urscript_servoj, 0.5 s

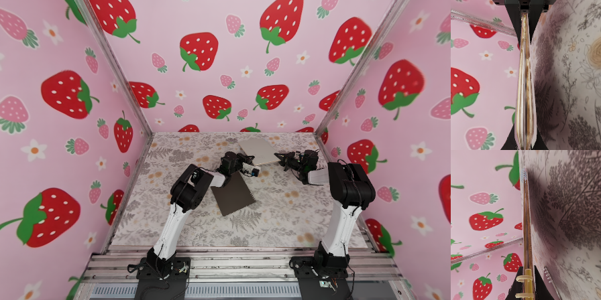R joints -4 123 58 45 -45 87, 510 -229 71, 72 64 -25, -32 -1 -95, 8. L joints -33 137 80 45 22 79, 485 -87 78, 56 -81 -19, -32 0 -95, 9. Camera -51 64 799, 64 0 -77, -1 -100 0
servoj([-0.0764, 2.1440, 1.0066, 0.7819, -0.7791, 1.5152]) # right
rq_move(232) # right
servoj([-0.5757, 2.3884, 1.3969, 0.7820, 0.3776, 1.3799]) # left
rq_move(232) # left

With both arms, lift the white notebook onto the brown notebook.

servoj([-0.0303, 1.9861, 1.0286, 0.5297, -1.0159, 1.3999]) # right
rq_move(255) # right
servoj([-0.7161, 2.0256, 0.9804, 0.8426, -0.0333, 1.3280]) # left
rq_move(247) # left
